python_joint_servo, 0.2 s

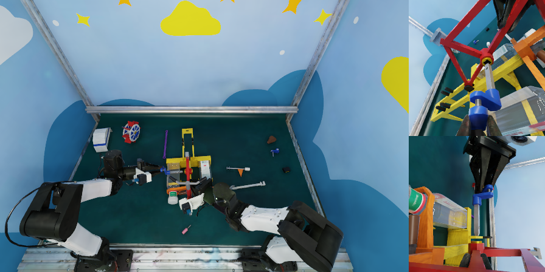R joints 51 79 21 46 -1 -77, 249 -10 139, 62 75 -23, 33 2 95, 10. L joints -5 92 33 31 69 73, 313 121 133, 24 -95 -18, -70 -4 -71, 16. Camera -99 -61 871, 63 -1 -78, -1 -100 0
right.servo_j([0.889, 1.371, 0.362, 0.795, -0.017, -1.343])
right.gripper.move(0.010)
left.servo_j([-0.090, 1.613, 0.582, 0.544, 1.201, 1.273])
left.gripper.move(0.016)

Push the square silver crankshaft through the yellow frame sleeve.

right.gripper.move(0.000)
left.servo_j([-0.118, 1.600, 0.563, 0.581, 1.148, 1.232])
left.gripper.move(0.000)
